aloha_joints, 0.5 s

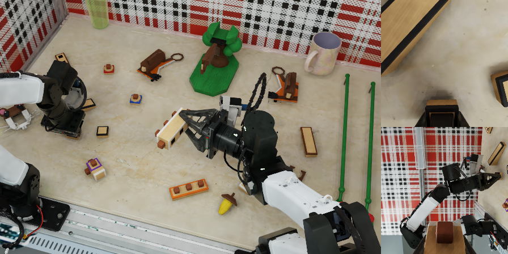R joints 35 56 20 36 -39 91, 192 -41 238, 27 96 0, -1 0 -100, 31. L joints -2 75 35 -35 0 -2, 242 297 23, 26 -1 -96, -1 -100 1, 30. Camera -397 -216 952, 62 17 -77, 27 -96 0
[-0.032, 1.316, 0.613, -0.605, 0.006, -0.034, 0.32, 0.606, 0.976, 0.349, 0.634, -0.686, 1.594, 0.33]

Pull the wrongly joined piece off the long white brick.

[-0.032, 1.327, 0.611, -0.605, 0.004, -0.034, 0.57, 0.606, 0.976, 0.349, 0.634, -0.686, 1.594, 0.00]
